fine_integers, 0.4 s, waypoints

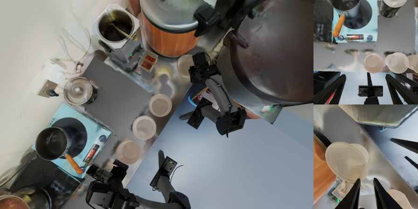R 179 -380 123, 19 -19 -96, -68 68 -27, 31. L 270 275 303, 45 -1 -89, 0 -100 1, 92. Camera 205 -9 1055, 7 -11 -99, -85 -53 0
17914,-37951,12329,-11488,27825,-3752,3144,26961,27495,30289,30453,-3,7315,9164

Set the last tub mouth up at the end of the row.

18998,-38790,7419,-11475,27823,-3775,3260,26970,27499,30298,30454,-18,7330,9200
